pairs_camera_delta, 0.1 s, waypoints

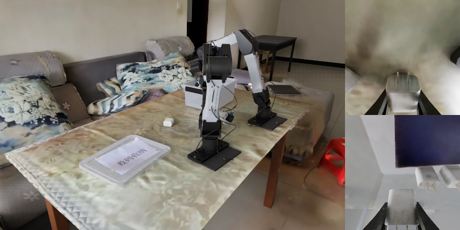R 244 -120 1465, 29 94 16, 60 -31 74, 41. L 158 70 1198, -1 92 38, -25 37 -89, 41. Camera 553, 0 -92 -39

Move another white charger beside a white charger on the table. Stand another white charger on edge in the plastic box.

R: position x=-1 y=+2 z=+2 rotation rx=+0.0 ry=+0.3 rz=-0.1 grip=-10 | L: position x=-1 y=+0 z=+0 rotation rx=+0.0 ry=+0.2 rz=+0.3 grip=-9
